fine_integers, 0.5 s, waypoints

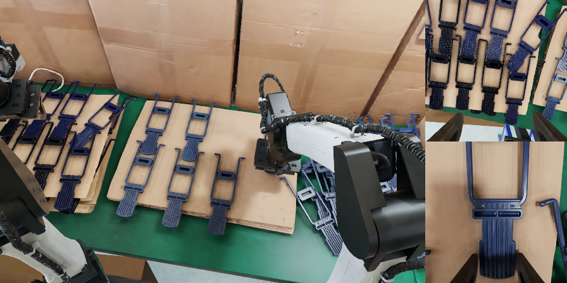R 352 -109 40, 32 1 -95, -2 -100 -1, 43. L 261 422 230, 32 7 -94, 23 -97 1, 76. Camera -111 -32 728, 59 10 -80, 16 -99 0
35210,-10888,3970,-30894,349,-5029,4299,26104,42156,22977,-30481,-3562,-5187,7629

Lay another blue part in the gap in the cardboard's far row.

34192,-11094,7383,-30894,130,-4948,5394,26110,42157,22977,-30487,-3560,-5200,7644
